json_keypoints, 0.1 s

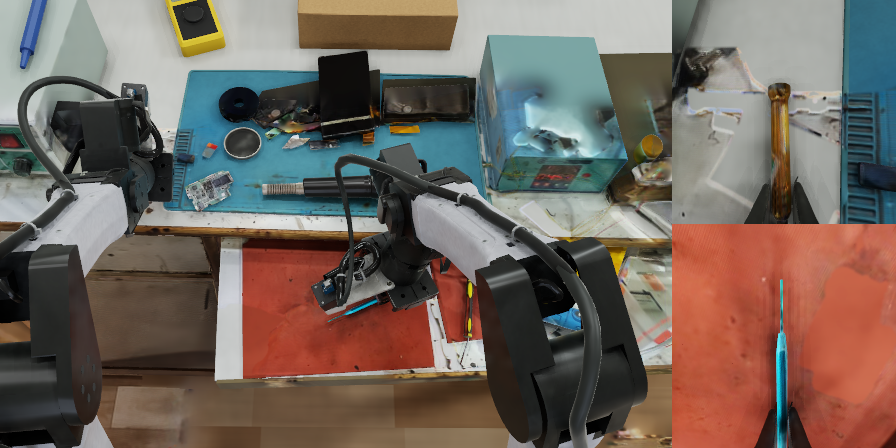R 307 -75 17, -8 19 -98, 91 42 0, 6. L 477 261 69, 63 13 -76, 3 -99 -14, 13. Camera 6 -2 837, 45 -1 -89, 0 -100 1
{"right": {"points": [317.1, -97.5, 134.9, 295.3, -80.3, 17.5, 318.8, -69.5, 17.5]}, "left": {"points": [401.4, 246.0, 160.4, 478.0, 244.7, 66.5, 476.9, 277.4, 70.9]}}

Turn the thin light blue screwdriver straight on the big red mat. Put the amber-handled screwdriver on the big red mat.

{"right": {"points": [315.6, -99.2, 134.9, 295.5, -81.0, 17.6, 313.7, -72.6, 17.5]}, "left": {"points": [400.8, 245.4, 158.7, 476.6, 251.8, 65.4, 475.8, 271.5, 68.2]}}
